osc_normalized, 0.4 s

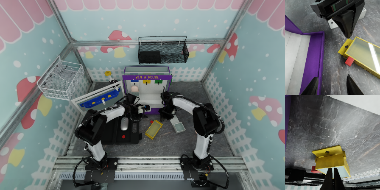R 282 -103 57, -21 31 -93, -83 -55 1, 0. L 317 18 90, 10 -75 -65, -99 1 -17, 46. Camera -126 37 881, 62 1 -78, 0 -100 -1

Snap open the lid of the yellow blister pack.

[0.000, 0.000, 0.000, 0.000, 0.000, 0.000, 1.00, -0.063, -0.034, -0.041, 0.131, 0.090, -0.392, 0.01]
